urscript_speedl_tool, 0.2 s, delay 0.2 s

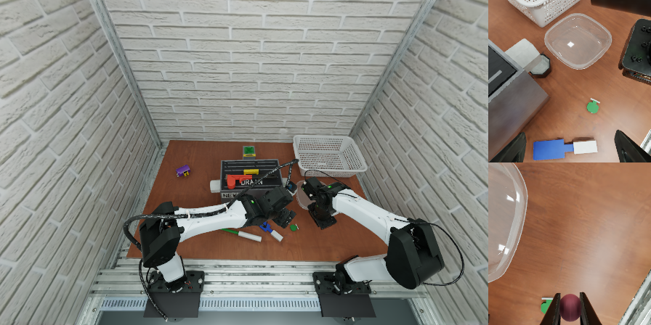R 326 774 347, 22 97 7, 35 -1 -94, 19. L 159 688 364, 52 71 48, 68 -1 -73, 84. Camera 865, 1 76 65, 100 -2 0

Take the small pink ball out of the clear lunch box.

speedl(in_tool([-0.018, 0.025, 0.118, 0.00, 0.01, 0.03]), a=5) # right
rq_move(222) # right
speedl(in_tool([0.000, 0.000, 0.000, 0.00, 0.00, 0.00]), a=5) # left
rq_move(29) # left
